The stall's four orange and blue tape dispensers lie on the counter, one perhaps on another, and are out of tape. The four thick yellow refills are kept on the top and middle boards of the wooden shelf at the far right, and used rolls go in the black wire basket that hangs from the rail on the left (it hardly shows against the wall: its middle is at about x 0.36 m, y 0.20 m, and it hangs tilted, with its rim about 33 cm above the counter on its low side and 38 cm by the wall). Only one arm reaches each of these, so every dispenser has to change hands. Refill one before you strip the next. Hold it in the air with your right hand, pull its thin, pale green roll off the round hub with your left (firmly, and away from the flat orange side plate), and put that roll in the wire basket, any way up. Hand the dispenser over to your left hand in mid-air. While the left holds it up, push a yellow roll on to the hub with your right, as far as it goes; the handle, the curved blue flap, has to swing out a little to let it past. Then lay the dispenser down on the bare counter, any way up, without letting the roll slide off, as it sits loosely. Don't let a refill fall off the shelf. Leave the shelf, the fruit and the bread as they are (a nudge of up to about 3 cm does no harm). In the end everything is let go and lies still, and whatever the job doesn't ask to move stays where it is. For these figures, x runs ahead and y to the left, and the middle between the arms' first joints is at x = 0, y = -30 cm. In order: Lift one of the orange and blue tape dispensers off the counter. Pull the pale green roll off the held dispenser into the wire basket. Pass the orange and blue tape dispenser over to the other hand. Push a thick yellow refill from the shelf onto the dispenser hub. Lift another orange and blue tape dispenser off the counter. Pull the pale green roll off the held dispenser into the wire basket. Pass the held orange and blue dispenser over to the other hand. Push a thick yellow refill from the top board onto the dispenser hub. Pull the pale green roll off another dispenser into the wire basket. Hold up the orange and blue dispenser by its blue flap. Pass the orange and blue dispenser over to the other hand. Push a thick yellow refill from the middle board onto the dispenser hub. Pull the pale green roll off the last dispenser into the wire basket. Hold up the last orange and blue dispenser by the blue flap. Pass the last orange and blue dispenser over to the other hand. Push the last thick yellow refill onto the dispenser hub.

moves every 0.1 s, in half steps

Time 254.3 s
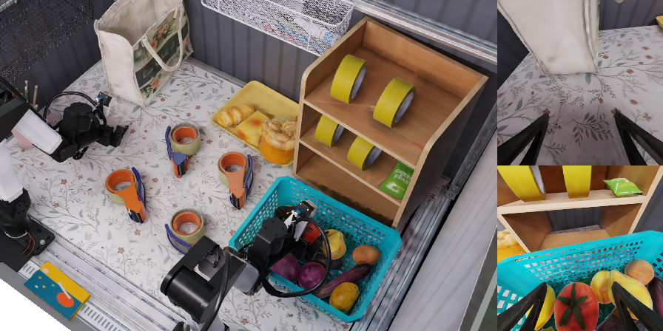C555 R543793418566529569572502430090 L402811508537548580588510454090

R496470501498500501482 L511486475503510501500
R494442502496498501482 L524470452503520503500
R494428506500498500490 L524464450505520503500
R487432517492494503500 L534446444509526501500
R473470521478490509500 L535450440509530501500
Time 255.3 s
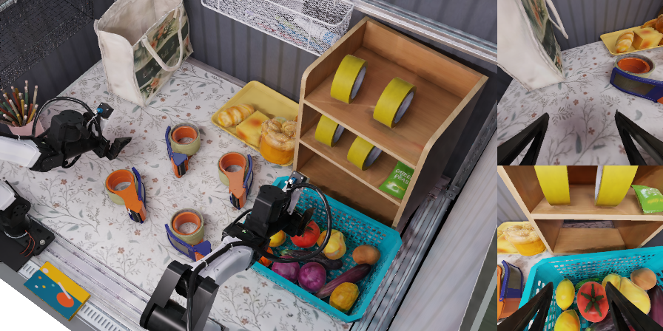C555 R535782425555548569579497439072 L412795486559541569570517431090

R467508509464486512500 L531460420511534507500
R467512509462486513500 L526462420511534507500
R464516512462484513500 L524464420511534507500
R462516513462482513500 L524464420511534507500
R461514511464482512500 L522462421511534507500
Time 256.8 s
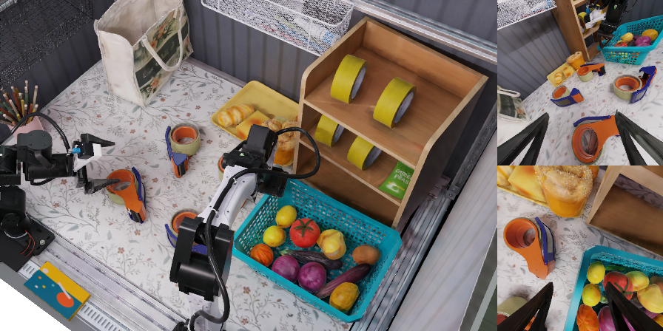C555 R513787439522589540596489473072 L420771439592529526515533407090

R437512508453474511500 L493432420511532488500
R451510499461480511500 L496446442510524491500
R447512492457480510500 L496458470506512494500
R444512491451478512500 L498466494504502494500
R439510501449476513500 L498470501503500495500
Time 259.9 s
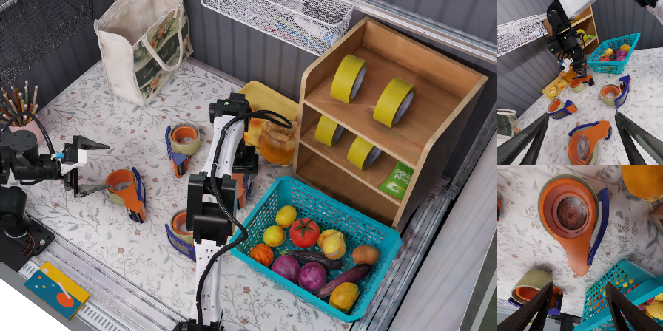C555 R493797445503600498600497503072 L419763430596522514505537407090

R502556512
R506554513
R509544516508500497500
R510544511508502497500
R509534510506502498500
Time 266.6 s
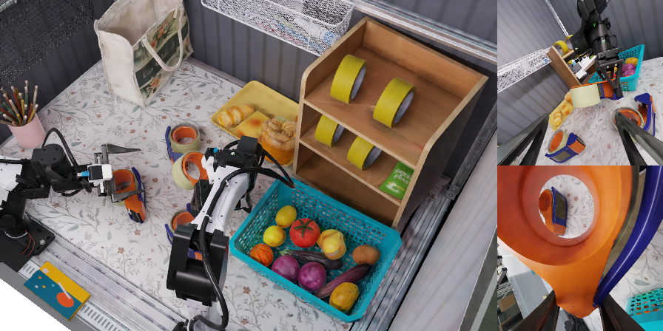C555 R470782419447582521583546531047 L439763429600497509510553416090

R452464495526482535490 L499494498
R454468490524484534490 L499496498
R459468490523486530490
R465470497520488527490
R471472501518490523490
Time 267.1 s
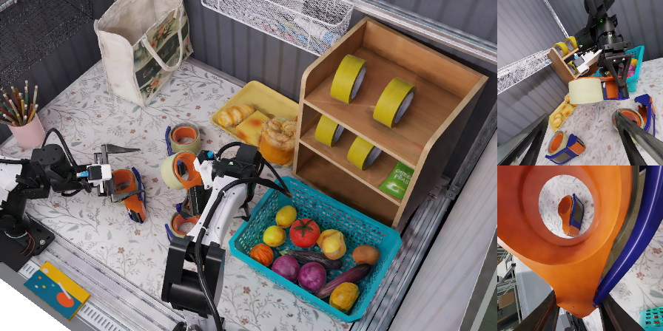C555 R465778415437574525576551540047 L439763428600496509510554416090

R471476501516490524490
R472478499516490524490
R472476497518490523490
R472474499518490523490
R475474500516490522490
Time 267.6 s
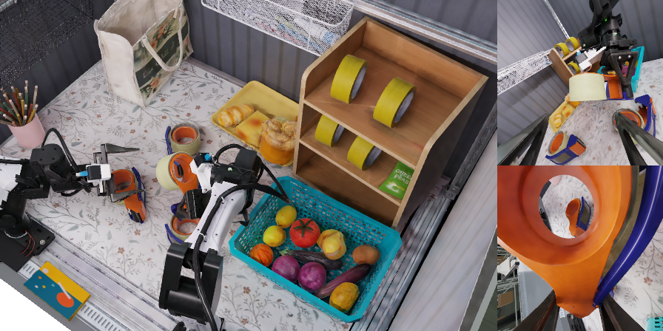C555 R462777413433569527573552544047 L439762428600496509510553416090

R478478505513492519490
R481482506510492518490
R483484506509494516490
R483484506509494516490
R483484506509494516490
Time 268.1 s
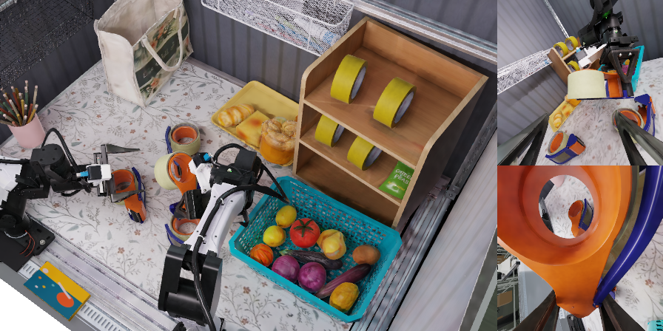C555 R461776413432568528572553546047 L438763428600496509509554416090

R484484508508494516490
R485486507507494515490
R489490506504496513490
R493494504503498509490
R495500504
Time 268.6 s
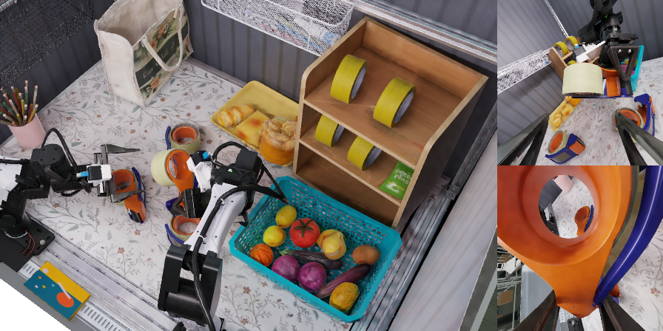C555 R460773414428562529567554550047 L438763428600497509509554416090

R499504503
R501506502
R500506500
hold
hold
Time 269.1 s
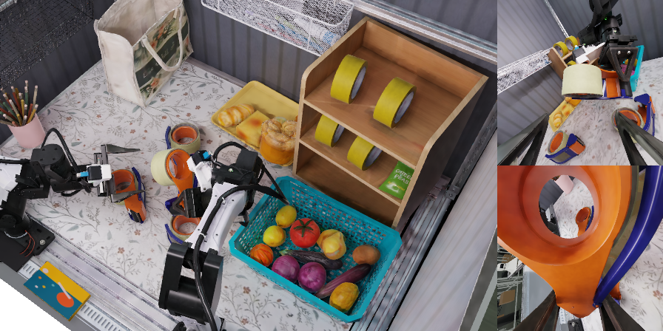C555 R459774414427562529566556550047 L438763428600497509509554416090

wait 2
L523482488501502502500
L545466477504502505500
L556460471504502507500
L554474478506498511500
L542506505504494511500
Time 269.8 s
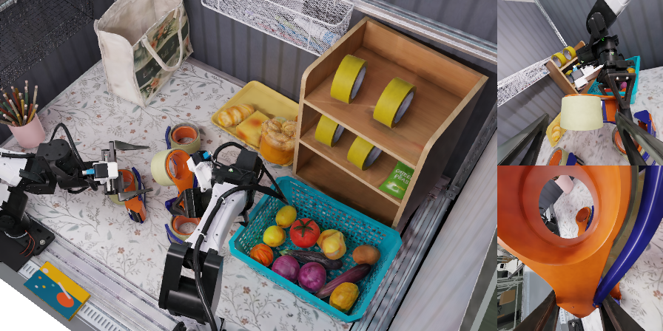C555 R459774414427562529566556550046 L447753422600495504506555417090

L536526526503492508500
L537536536501494504500
L539526536501498496500
L529504524501500491500
L527490517501504485500
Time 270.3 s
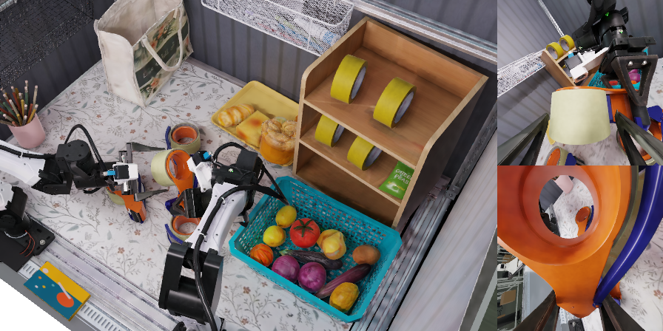C555 R459774414427562529567556549046 L453760427600500507506556417090

L523484513501504485500
L521488514502502487500
L517494513501502489500
L515494512501502491500
L515498514502502493500
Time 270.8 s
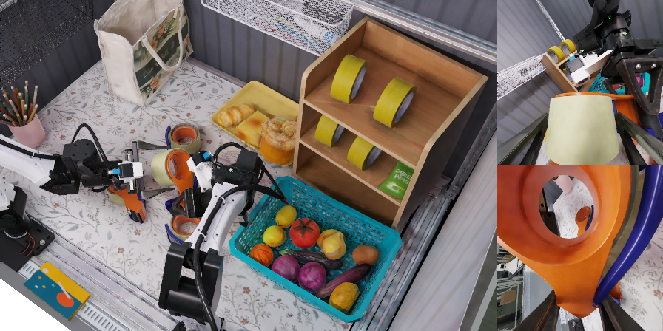C555 R459774414427562529567556549046 L457760428600496505506556417090

L510504511501500496500
L506510506500500500500
L501514504499498503500
L501512504
L502512506
L501512508
L501512508
L500512506
L500512506
L502512506
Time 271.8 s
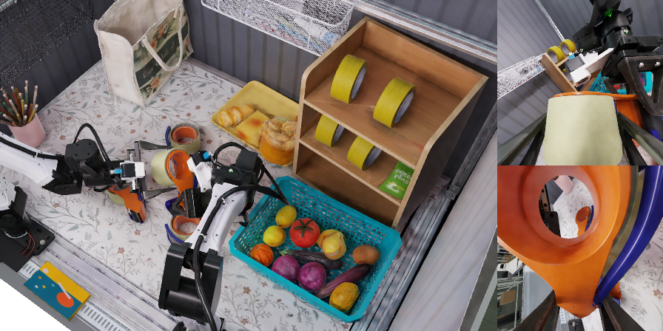C555 R459774414427562529567556549046 L458761428600496505506556417090

L501512504
L501510502
L499506503
L499504503
L498504501
L498504501
L498504501
L498504501
L498504501
L498504501
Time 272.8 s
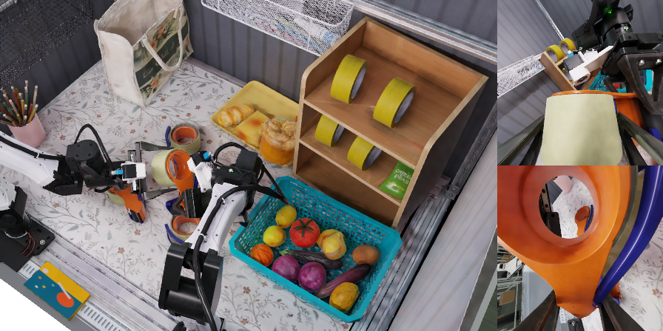C555 R460774414427562529567556549046 L458761429600496505506556417090

L498504501
hold
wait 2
L500502500498500501495
L500502500498500501495
L500502500499500503494
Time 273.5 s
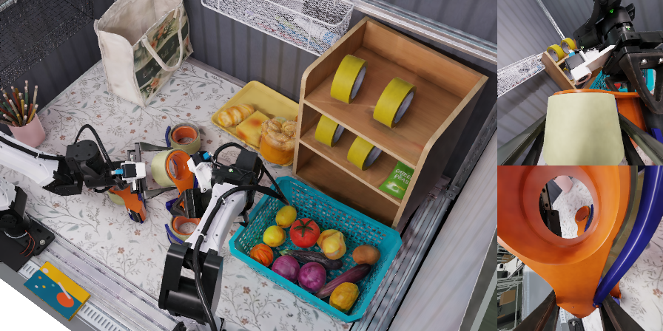C555 R459774414427562529567556549046 L458761429600496506507555417086

L499504498501502502494
L501504497501502502495
L501502497501502502495
L500504500501500502507
hold
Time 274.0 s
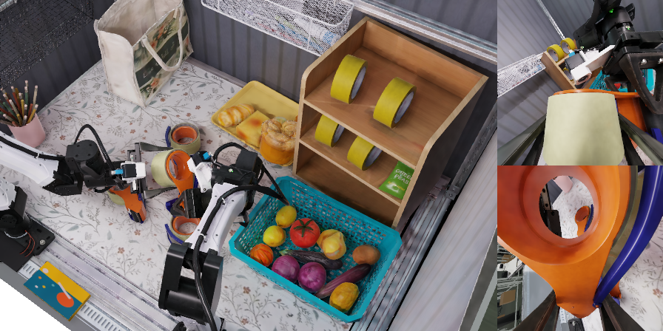C555 R459774414427562529567556549046 L458761429600496506507555417086

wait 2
R503496501 L497506505
R506494498 L492508509
R508490497 L489512510
R511488496 L485516511
R516484497 L483518512
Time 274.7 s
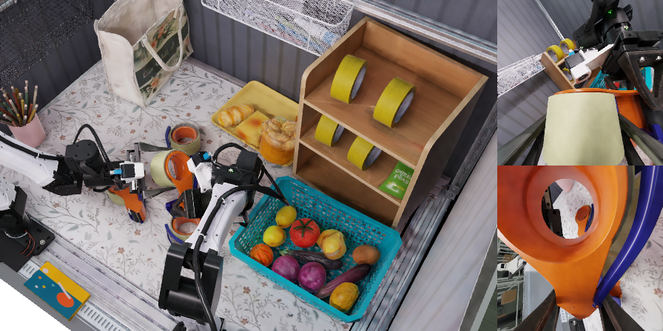C555 R459774414427562528567556549046 L457762429600496504506555417086

R520482498 L482520514
R521484499 L482526516500496506500
R525488498 L481536519501494508500
R531490498 L480546523500492513500
R534494499498504494490 L481550525501492515500
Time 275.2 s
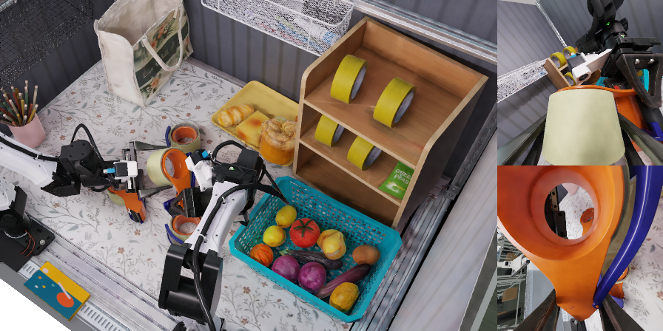C555 R458771413425559528564557552046 L456759428599489502507554416086

R534498499497504492490 L483554527501492516500
R532502500497506492490 L485556526502490518500
R514506498496500495490 L493528511502494512500
R503506495495498497490 L499506503
R501504496
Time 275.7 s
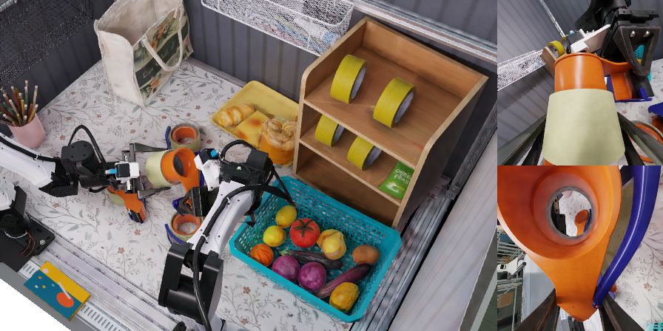C555 R464770413427561531568555549046 L453766431600496505506554416086

R501504497
R499502498
hold
hold
L501496502
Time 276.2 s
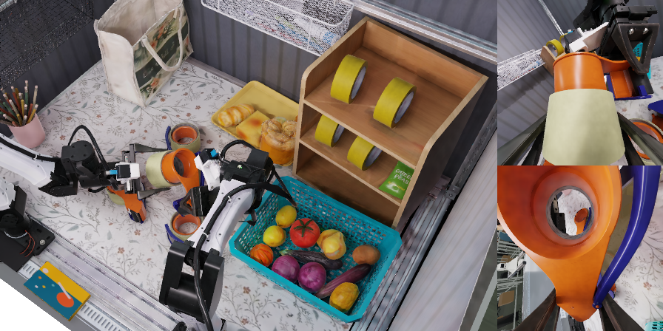C555 R464770413428562530567555549046 L453766432600497505506555417086

L501496504
L501496504
L501496502
R503496497 L496502506
R506492494 L490508508
R506492494 L475510519497496499500
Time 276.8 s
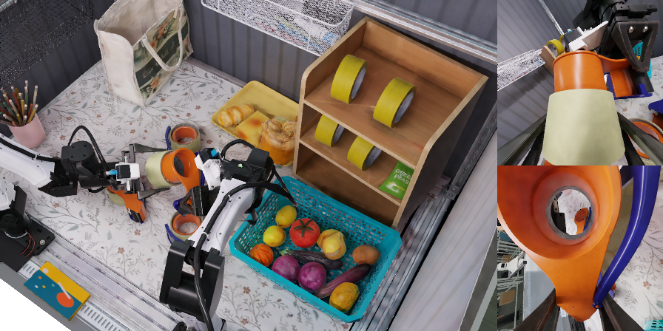C555 R464770413428562529567555549046 L453767432600498506506555417086

R504494494 L463512529498492501500
R501496497 L454494551494484502500
L450464559493478498500
R503500503 L452448558492476494500
R503500503 L452454560489476499500
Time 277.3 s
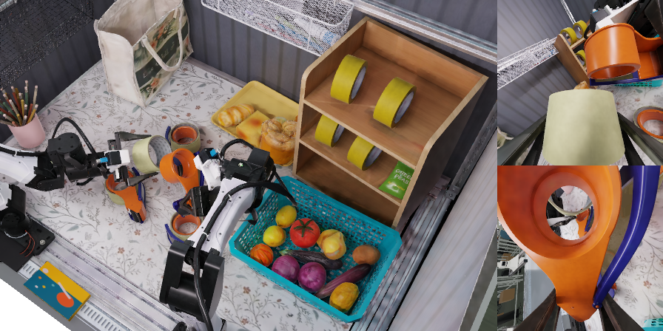C555 R464769412427562528567555550046 L443764443598500521517554418086

L456468563487474504500
L457466567485472505500
R504494507 L459452566485472501500
R508488512503504501490 L459446566487472498500
R510482518503506501490 L459446566487472498500
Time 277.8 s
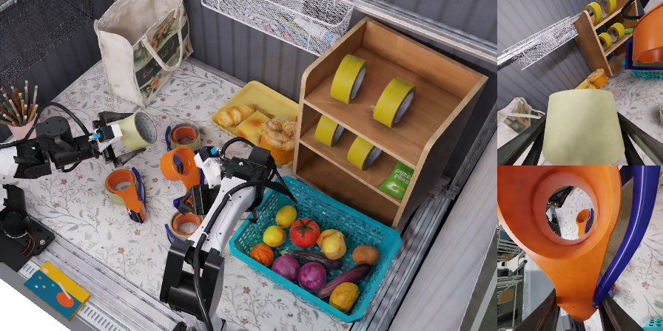C555 R464768413427562529567554551046 L434760455592507539531551420086

R499478536506508504490 L459446566487474498500
R488476554508510506490 L459442566486474496500
R481474571513512508490 L458440564486474496500
R477470583518514509490 L459440562485474494500
R478466594520518508490 L460438564487474494500
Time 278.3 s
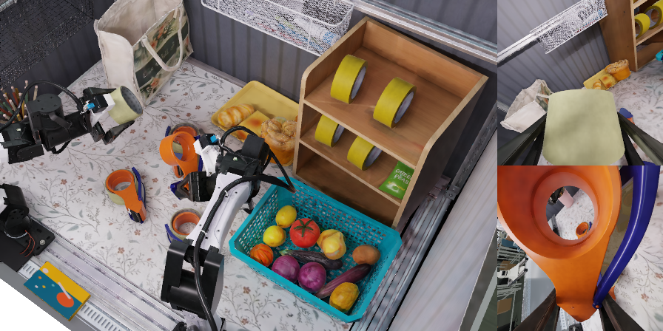C555 R462764421427558536568555549046 L425753470580514558546547424086

R481464601523518507490 L458438564487474492500
R482462605524520509490 L461438566489474491500
R483458609526522508490 L463440565487474492500
R484456611527524510490 L465444566487474492500
R485454613527526510490 L465442566489474491500
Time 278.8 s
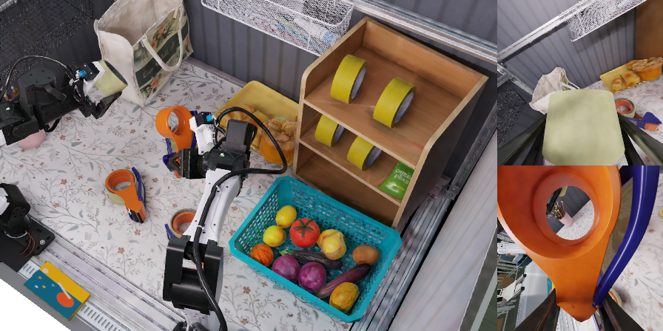C555 R457757438427548549568555548046 L415743485565520574563541434086

R487456614525528511490 L463440567488472489500
R491458614522532510490 L464440564490472489500
R493458614519536513490 L465438566490472489500
R496450615520538515490 L463440567492472488500
R498444614520540516490 L464442569492472488500
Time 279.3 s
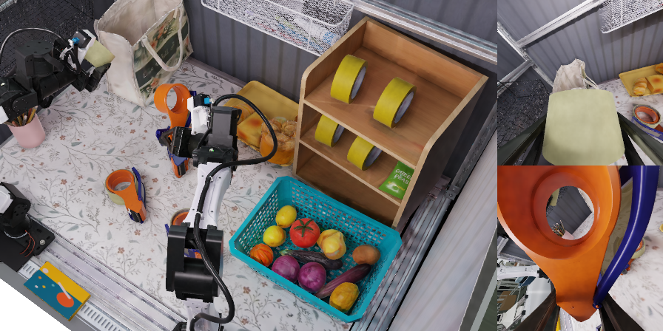C555 R451755454429539559568562540046 L406734499547525584576536446086

R499436612521540518490 L462444569492470488500
R500430608521540518490 L462444569492470488500
R501426605521538520490 L460444570494470487500
R502424601520538523490 L456446569493470485500
R502426596519538525490 L454450570492470484500
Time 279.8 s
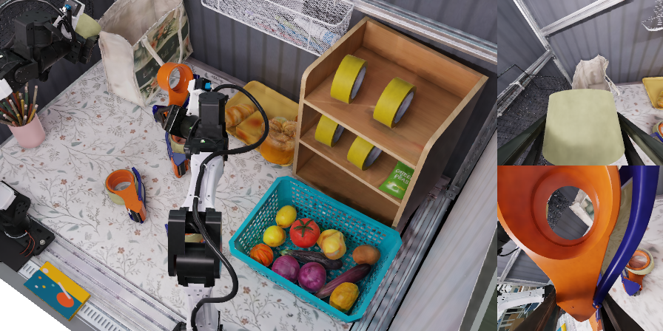C555 R448751469434532568564571529046 L398726513529530591587532462086

R503426592517538526490 L456452571492472484500
R502426588517536526490 L454456572492472482500
R503422585520536527490 L454462572491472480500
R504422583520534527490 L452466571491472480500
R506424576519532525490 L449474569491472478500
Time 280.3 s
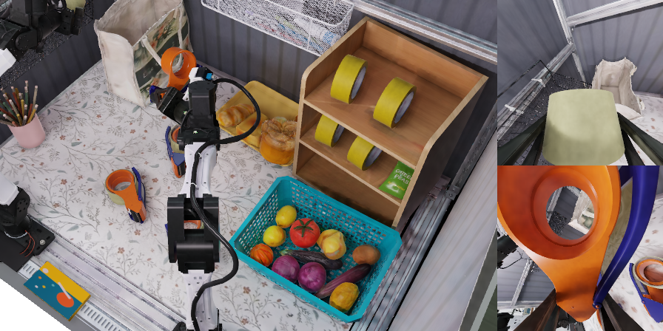C555 R445748482439525575555582517046 L387720527511535593595524480086

R508424569520530523490 L447482568487474475500
R509426558521528520490 L451488561489476474500
R511430545523524513490 L455502561489478474500
R513434534523522507490 L461514561489480474500
R515438527525520504490 L466520562489482474500
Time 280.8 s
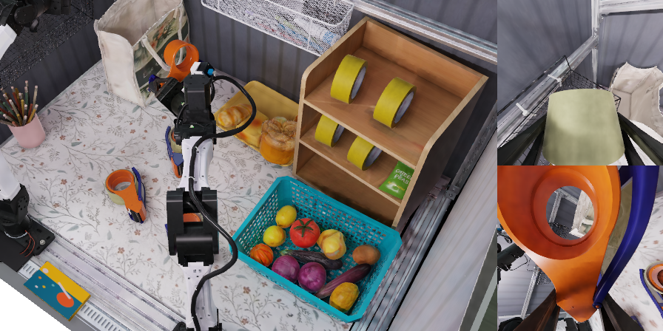C555 R445746487442522579548587511046 L376720540497543590599513497086

R514438525526518502490 L481512544495488478500
R514440523525516500490 L495518531498496482500
R513440521527516499490 L508520523501500485500
R511444520525514500490 L508522525504502486500
R511450515523512499490 L507524527504502488500
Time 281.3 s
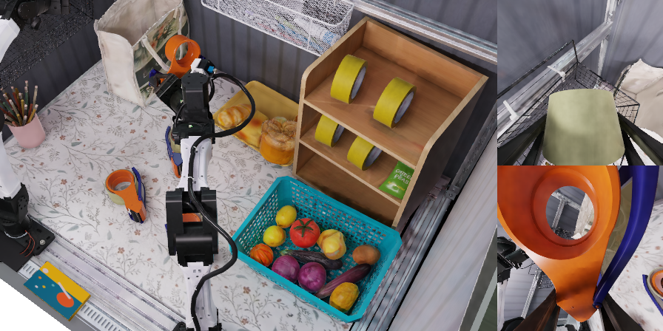C555 R445743489445518582549586513046 L372727544493549587600509503086

R510460511517508501490 L509512527509504489500
R509470508513504500490 L511498526511504488500
R505480503508502499490 L512492523513504487500
R503492501 L512492523513504487500
L511498522511504490500
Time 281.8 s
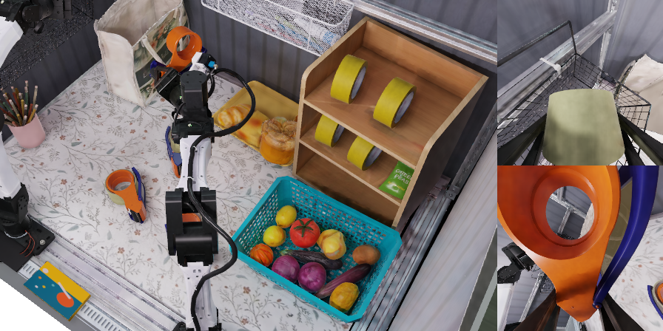C555 R446738491448513584549585518046 L372731545493551586600509503086

L511496522511504490500
L511490520513504489500
L510484518513504489500
L509484514511504490500
L508484510510504491500
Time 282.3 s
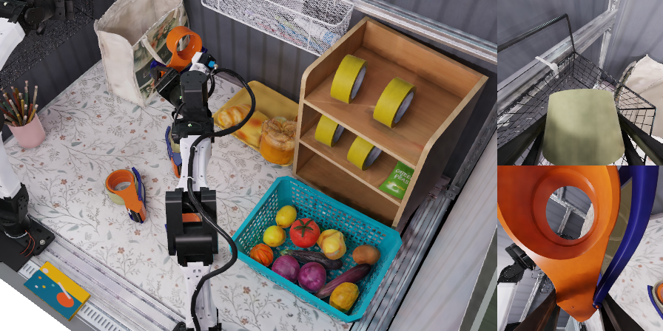C555 R447738491448512585549585518046 L373733547493550587600508503086

L508484510510504491500
L508484510510504491500
L507484508508504491500
L506484504506504494500
L505484503505502496500
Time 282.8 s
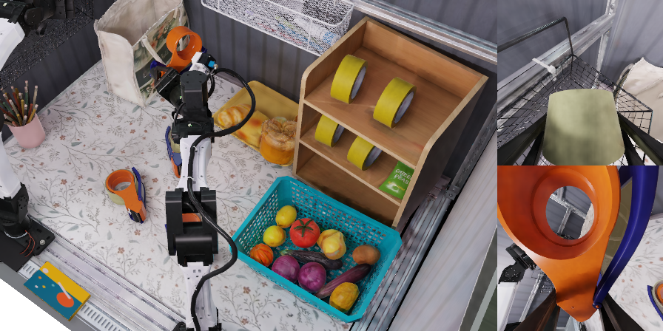C555 R447738491448512585549585518046 L374733548496548588600505502086

L503486501
L500488500
L499490498
L499490498
L499490498
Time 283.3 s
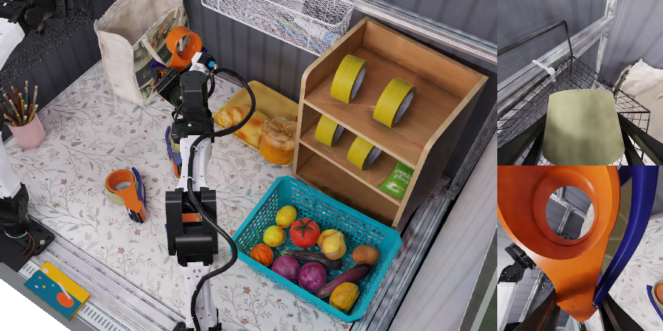C555 R446738491448513584549585517046 L374733548497548588600504502086

L499490498
L499490498
L499490498
L499492498
L499496498
hold
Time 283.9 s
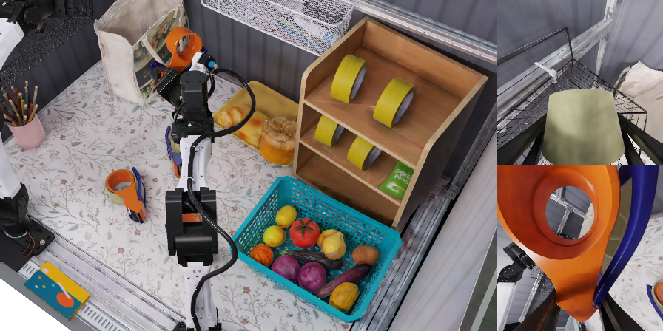C555 R446738491448513584549585517046 L374731548497547588600504502086

hold
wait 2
L500502500500500500514
L500502500500500500505
hold
hold
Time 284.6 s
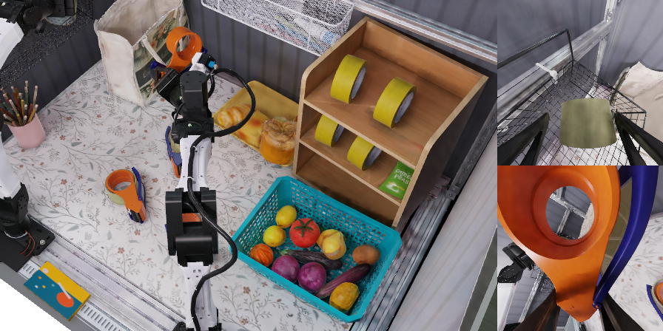C555 R446738491448513584549585517046 L374731548497546589600504502089

L501504502
L501504502
L503480495
L506456487501502502500
L522440459509506495500
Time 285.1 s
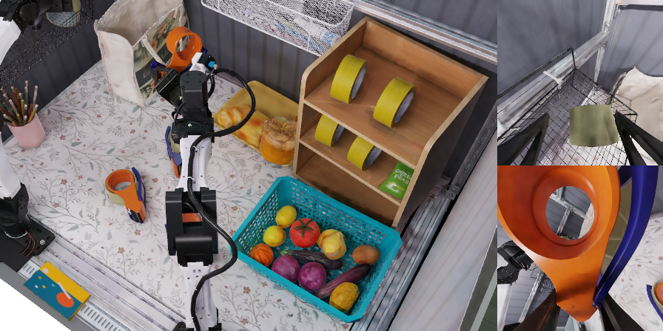C555 R446738491448513584549585517046 L374723547497542591600502502089

L538452437510510491500
L556492422509514489500
L563506424513518483500
L560518434517516482500
L560522446518516479500
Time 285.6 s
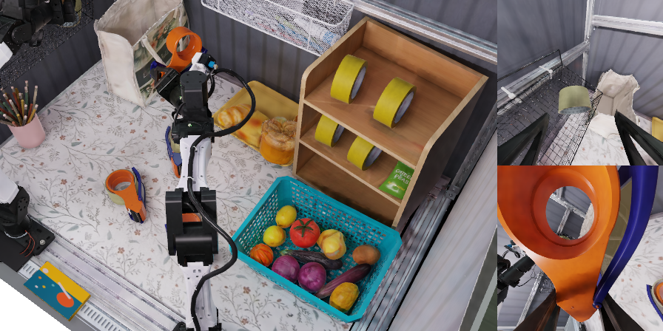C555 R446738491448513584549585517046 L383720530509533594600494492089

L568522450522518478500
L566518451522518476500
L565518449522520478500
L565514447524520477500
L565518447522520478500
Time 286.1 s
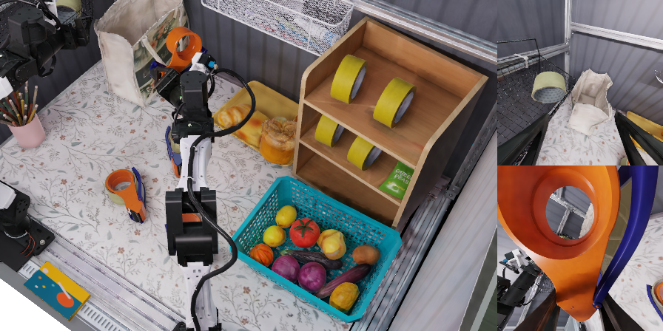C555 R446738491448513584549585517046 L395725517526519595596484477089

L565522447523522480500
L563522448521522480500
L562526446521522480500
L563524443522524482500
L561526442522524482500
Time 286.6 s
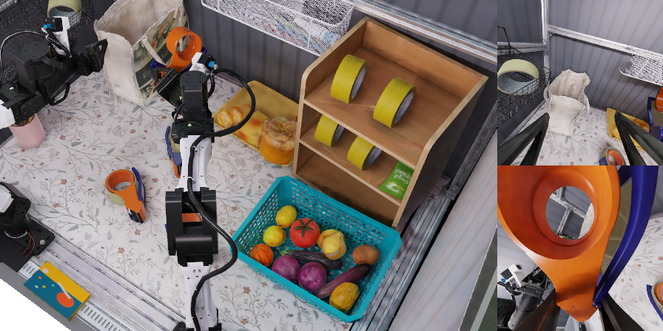C555 R446738491448513584549585517046 L407730504542504591589478460089

L557524443520524483500
L559526443520526483495
L558526441520526485495
L557528443521526487494
L558528441521528487494
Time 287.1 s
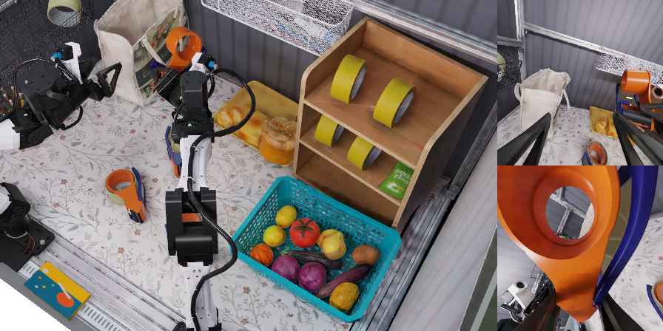C555 R446738491448513584549585517046 L417737491556490582578474443083

L560528438523528486494
L562532438522530489495
L562536439520528491500
L556530446519526494500
L549524450519524494500
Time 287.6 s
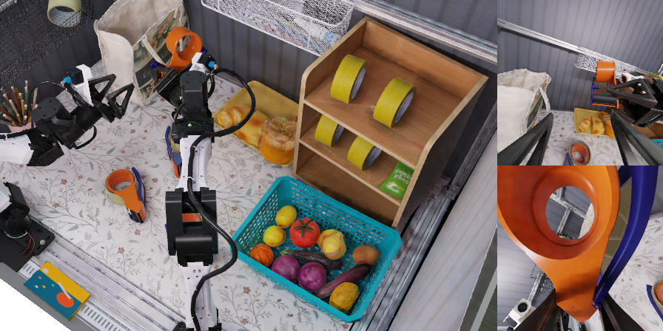C555 R446738491448513584549585517046 L427742481567477571566474429078

L542522456515520495500
L536522463514518498500
L535520474511516501500
L532520483509512503500
L532524489506510506500
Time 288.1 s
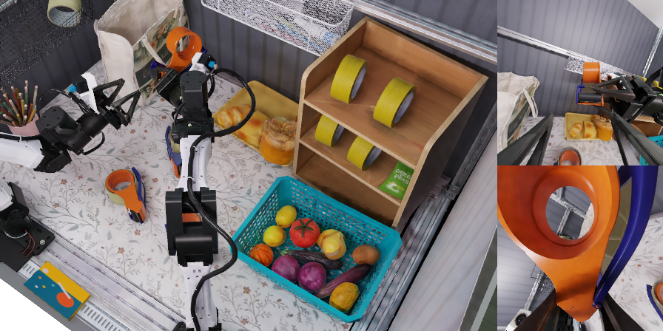C555 R446738491448513584549585517046 L432742476570468564559475423078

L534524489504510507500
L535522491504510507500
L537518490504510507500
L535514491506510506500
L528510491506510504500
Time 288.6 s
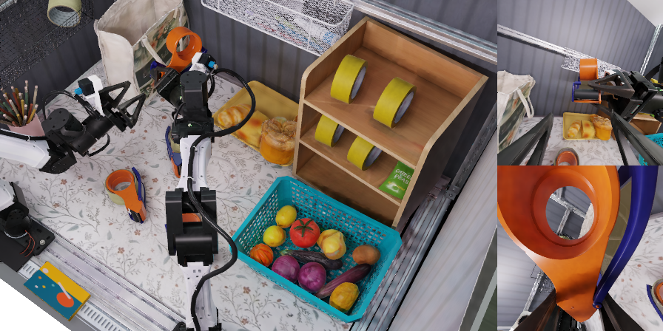C555 R446738491448513584549585517046 L435743476571468563558476422078

L525510492504508505500
L521512493504508507500
L521512493503506508500
L521516493503506508500
L519516494503506508500
